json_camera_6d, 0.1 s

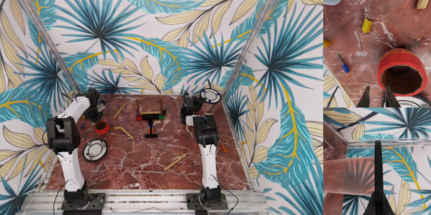R 293 -54 1034, 81 -44 38, 2 -63 -77, 9. L -425 88 972, -20 56 80, 93 38 -3, 22. Camera 911, 2 -63 -78
{"right": {"position": [0.293, -0.054, 1.034], "rotation": [-0.581, -0.636, 0.509, 0.018, -0.635, -0.773], "gripper": 0.009}, "left": {"position": [-0.425, 0.088, 0.972], "rotation": [0.320, -0.736, 0.596, 0.925, 0.378, -0.030], "gripper": 0.022}}

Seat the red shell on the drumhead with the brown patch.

{"right": {"position": [0.293, -0.068, 1.017], "rotation": [-0.580, -0.636, 0.509, 0.017, -0.634, -0.773], "gripper": 0.000}, "left": {"position": [-0.430, 0.108, 0.993], "rotation": [0.303, -0.740, 0.600, 0.931, 0.366, -0.020], "gripper": 0.022}}
